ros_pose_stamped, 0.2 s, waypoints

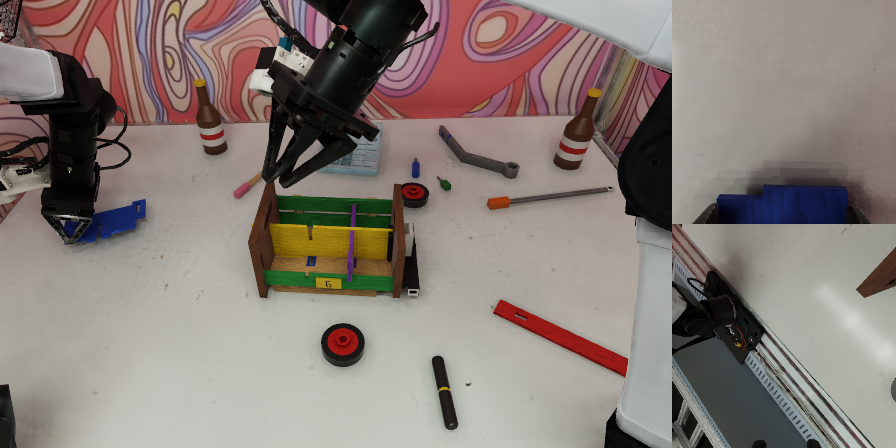R 224 28 241, -27 57 -77, 43 -64 -63, 17. L 388 401 28, -11 36 -93, 96 28 0, 57. Camera -127 -34 495, 74 2 -68, 0 -100 -3
right_pose: {position: {x: 0.2242, y: 0.0283, z: 0.2406}, orientation: {x: -0.905, y: -0.259, z: 0.054, w: 0.333}}
right_gripper: {position: 0.0172}
left_pose: {position: {x: 0.3877, y: 0.4009, z: 0.0278}, orientation: {x: -0.588, y: -0.787, z: -0.112, w: 0.152}}
left_gripper: {position: 0.0572}

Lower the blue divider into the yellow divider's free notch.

right_pose: {position: {x: 0.2242, y: 0.0283, z: 0.2407}, orientation: {x: -0.905, y: -0.260, z: 0.053, w: 0.333}}
right_gripper: {position: 0.0180}
left_pose: {position: {x: 0.3756, y: 0.3668, z: 0.0691}, orientation: {x: -0.635, y: -0.753, z: -0.156, w: 0.074}}
left_gripper: {position: 0.0169}
